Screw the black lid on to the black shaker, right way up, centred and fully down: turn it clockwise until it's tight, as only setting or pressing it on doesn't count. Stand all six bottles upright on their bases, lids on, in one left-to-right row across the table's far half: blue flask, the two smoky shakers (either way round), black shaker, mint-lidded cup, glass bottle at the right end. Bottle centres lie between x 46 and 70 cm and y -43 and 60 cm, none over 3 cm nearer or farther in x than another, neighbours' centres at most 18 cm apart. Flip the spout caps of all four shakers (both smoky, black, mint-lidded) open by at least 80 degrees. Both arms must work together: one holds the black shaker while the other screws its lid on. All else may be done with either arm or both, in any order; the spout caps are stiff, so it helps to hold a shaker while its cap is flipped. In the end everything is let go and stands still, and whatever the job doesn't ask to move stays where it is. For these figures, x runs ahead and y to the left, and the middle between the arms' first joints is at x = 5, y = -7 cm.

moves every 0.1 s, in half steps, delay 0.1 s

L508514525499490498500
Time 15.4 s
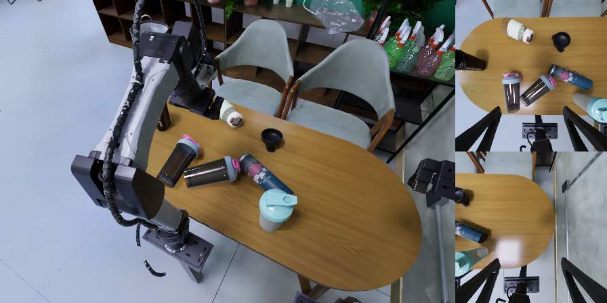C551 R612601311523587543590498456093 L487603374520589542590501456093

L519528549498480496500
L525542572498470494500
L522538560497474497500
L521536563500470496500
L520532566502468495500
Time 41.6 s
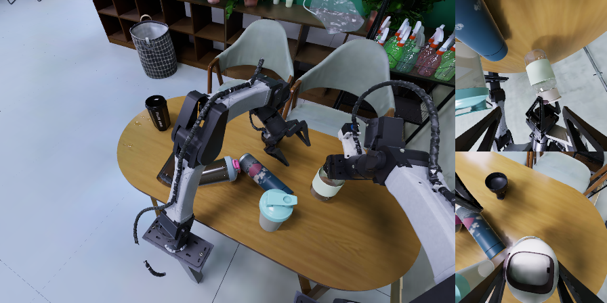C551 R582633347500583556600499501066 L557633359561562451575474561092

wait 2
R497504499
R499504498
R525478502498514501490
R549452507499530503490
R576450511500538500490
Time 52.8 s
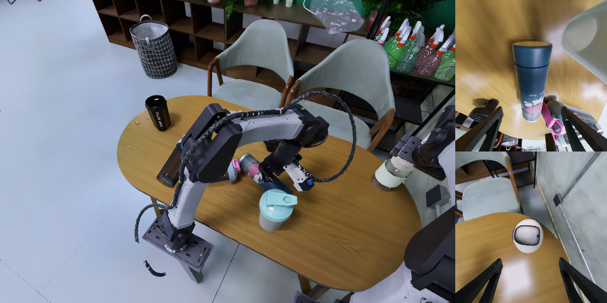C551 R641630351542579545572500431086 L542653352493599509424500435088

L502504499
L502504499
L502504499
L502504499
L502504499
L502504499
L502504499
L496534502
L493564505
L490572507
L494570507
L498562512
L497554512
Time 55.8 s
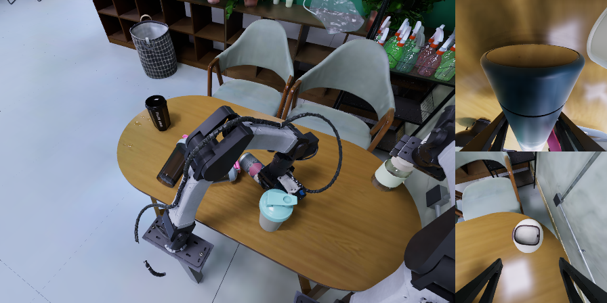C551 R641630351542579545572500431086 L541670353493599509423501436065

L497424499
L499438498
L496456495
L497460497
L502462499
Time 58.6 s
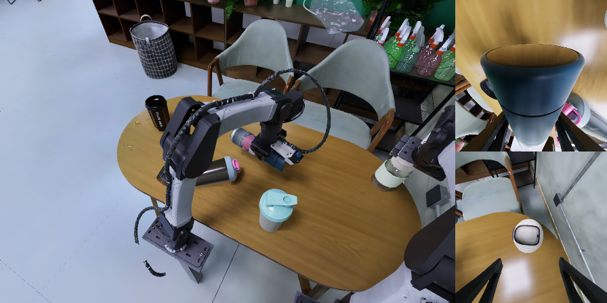C551 R641630351542579545572500431087 L536647371510598518438521425065

L502454560505476461490
L497446573505470452490
L487442586506464449490
L485442587506464447490
L489446581506466447490
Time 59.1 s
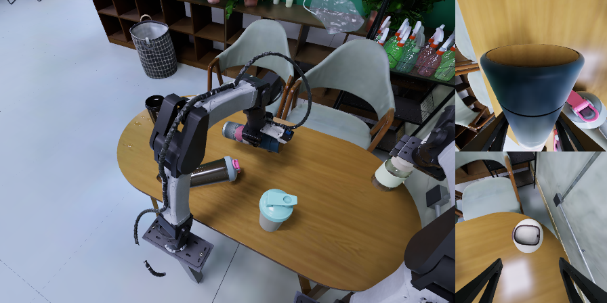C551 R641630351542579545572500431087 L531642384524595522458530415065

L489450581506466447490
L487450582507466445490
L483450581509468444490
L480452580509468444490
L478452581510470443490
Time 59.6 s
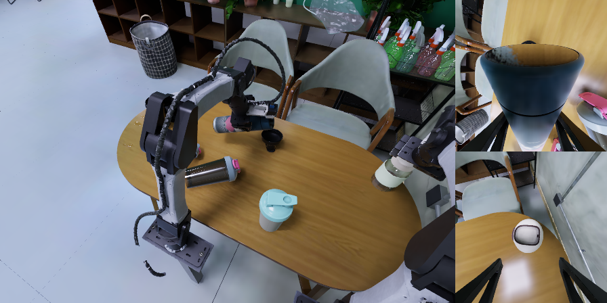C551 R641630351542579545572500431087 L523638399540587530489536408065

L477450584510472441490
L494456561511482454490
L492456562512484453490
L488462564512484451490
L494470553510488458490
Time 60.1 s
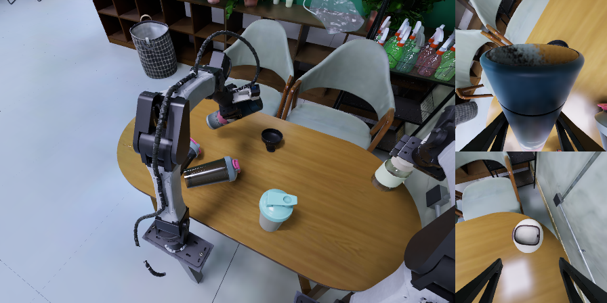C551 R641630351542579545572500431087 L515634411552576540516537408065

L478470564511484456490
L476472571512484453490
L487478560510490458490
L477484567510488457490
L474486570510488452490
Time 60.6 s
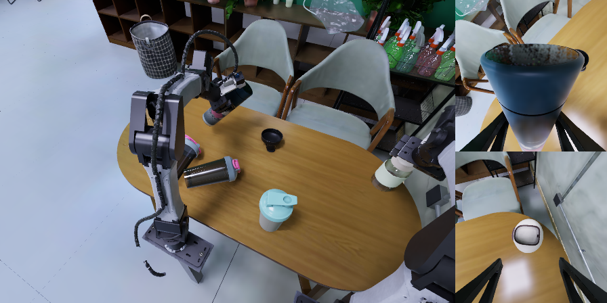C551 R641630351542579545572500431087 L507631421559564549536534413065

L482486558510492458490
L471486565511490456490
L468482566514492451490
L478480555514496457490
L468488557513494455490
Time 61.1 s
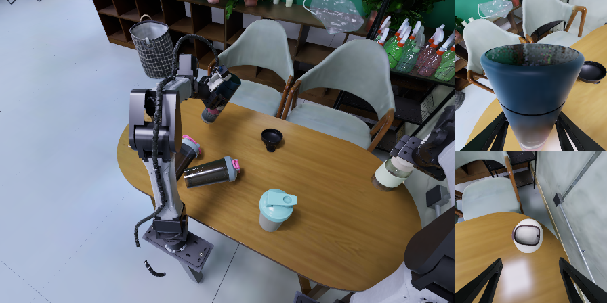C551 R641630351542579545572500431087 L498632431565551556553524418065

L466488558515494450490
L464492559515496443490
L459498557514494442490
L471498543516498445490
L485492531518502451490
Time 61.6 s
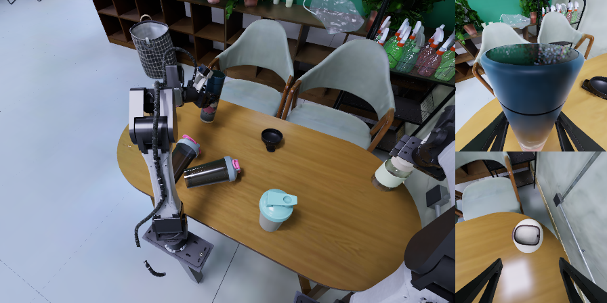C551 R641630351542579545572500431087 L488637442569534564566506425065

L499494518520506461490
L504498509520508472490
L505492502520508481490
L502498499519508488490
L502502499519506494490
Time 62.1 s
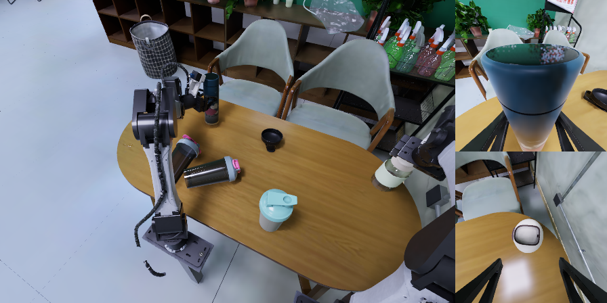C551 R641630351542579545572500431087 L487642445572520566568494427065

L501512497517506495490
L498512496514506496490
L498516496512506497490
L498522494508504499490
L498528494508504499490
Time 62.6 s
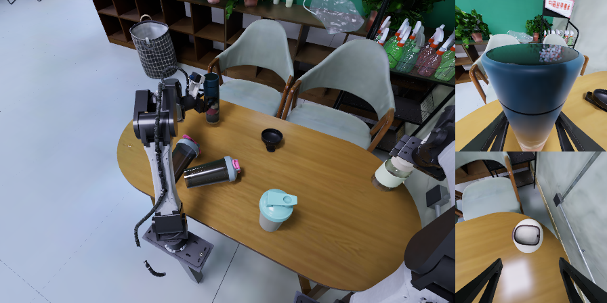C551 R641630351542579545572500431087 L487642445574515566567496426065

L498534494506504498490
L498538494
L497538493
L497538493
L497536493
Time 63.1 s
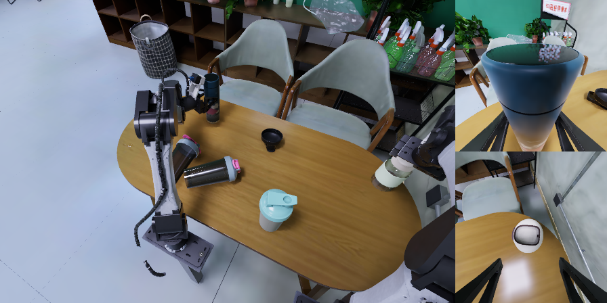C551 R641630351542579545572500431087 L487642445574512566566499425065

L497536493
L497536493
L497536493
L497536493
L498536494
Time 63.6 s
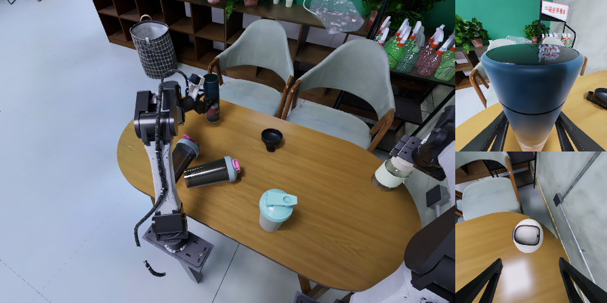C551 R641630351542579545572500431087 L487643445575510565566499425065

L500534496492498501490
L500534496492498501490
L499534498490498502490
L499534498490498502490
L499534498488498503490
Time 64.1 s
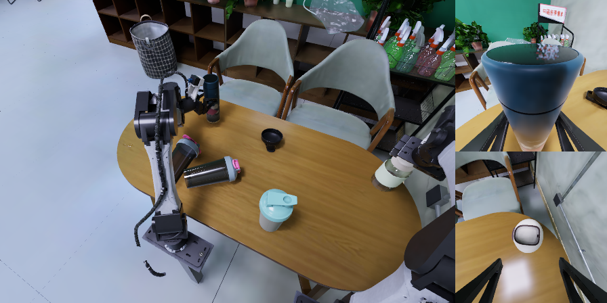C551 R641630351542579545572500431087 L487642444576509565565501424065

L499534498490498502490
L499534498490498502490
L499532498490498502490
L499532498490498502490
L499532498490498502490
L499532498490498502490
L499532498490498502490
L499532498490498502490
L499532498490498502490
L499532498490498502490
R489488474 L499514498490498502490
R477476451496500502500 L499498498490498502490
R477474451 L499498498490498502490
R474450439498500501500 L499498498490498502514
R470448430496500502500 L499498498490498502505
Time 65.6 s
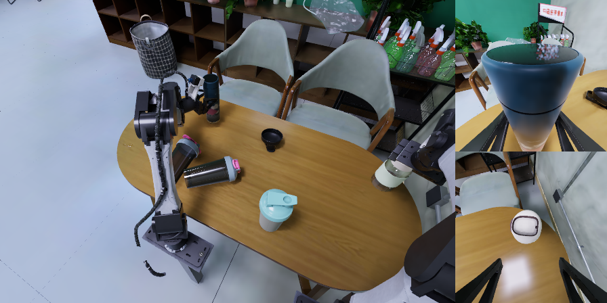C551 R638629347541580543572500431087 L487643445576509564565501424065

R473464438 L499498498492498501500
R484480453 L501472502503500501513
R494492470 L502456504511500500516
R497500477 L502450504513502501510
R498498481 L502450506513502501500
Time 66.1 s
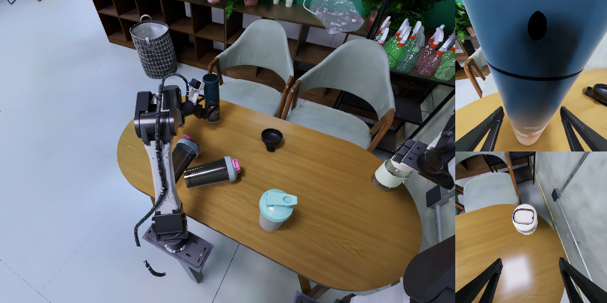C551 R634624341540581543572500431087 L486649444574517565566493426085

R499496483 L502452506513502501500
R501494487 L502452504513502501500
R499490492 L484448487513502501500
R498490496 L463450470509502501500
R499492498 L442458451504500500507
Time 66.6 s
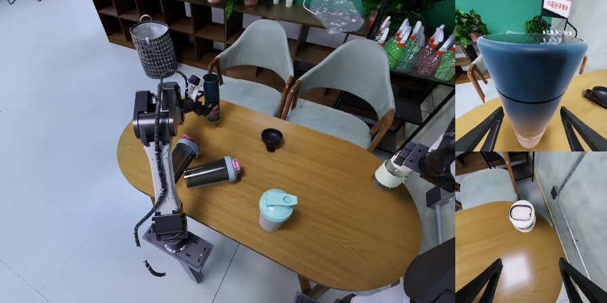C551 R634624339540582541572499431087 L486643444575514565566497425086

R500496500 L430476439498500501507
L442496440493500499500
L466508432484492509500
L485516419477482518500
L502516408475476524500
